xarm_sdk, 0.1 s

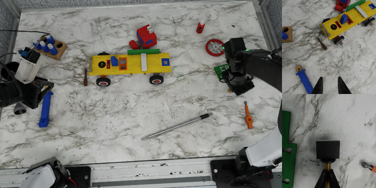R 299 -351 27, 7 -35 -93, -93 -35 6, 7. L 255 296 220, 54 -40 -74, -54 -84 7, 23. Camera -24 27 790, 38 -1 -93, -5 -100 -1
right.set_servo_cartesian([299.0, -351.1, 27.2, 176.1, -20.7, -68.0])
right.set_gripper_position(68)
left.set_servo_cartesian([255.2, 295.8, 220.3, 174.6, -41.9, -29.0])
left.set_gripper_position(219)

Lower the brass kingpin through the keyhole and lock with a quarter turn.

right.set_servo_cartesian([307.3, -343.0, 68.6, 178.5, -20.7, -64.1])
right.set_gripper_position(0)
left.set_servo_cartesian([280.0, 268.2, 245.9, 163.5, -42.2, -22.3])
left.set_gripper_position(226)
